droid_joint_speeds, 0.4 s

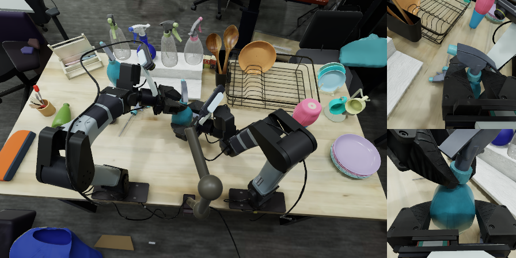R joints 36 94 22 56 -25 -7, 283 56 116, 45 86 -24, 88 -47 0, 82. L joints -9 73 48 -19 58 26, 287 39 205, 24 -89 -38, -91 -34 23, 28. Camera -186 -20 849, 49 2 -87, 7 -100 1

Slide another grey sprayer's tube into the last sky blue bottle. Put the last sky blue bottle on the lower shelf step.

[0.02, 0.00, 0.00, 0.00, 0.02, 0.01, 0.55, -0.14, -0.09, -0.08, 0.11, -0.12, -0.15, 1.00]
